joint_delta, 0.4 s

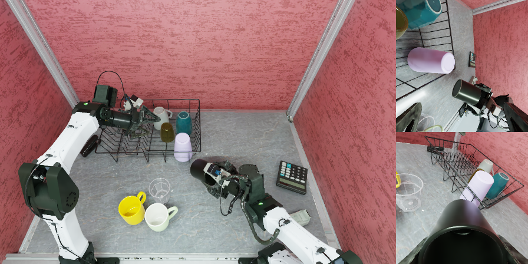R joints 24 58 25 11 -22 -30, 279 -110 164, 62 69 -36, 78 -53 34, 79. L joints -8 109 105 -54 55 -25, 423 106 259, 18 -85 -50, -9 -52 85, 98. Camera -107 -58 879, 63 -1 -78, 0 -100 1

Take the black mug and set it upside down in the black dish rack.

R510589549696445496459 L516463454524581442501
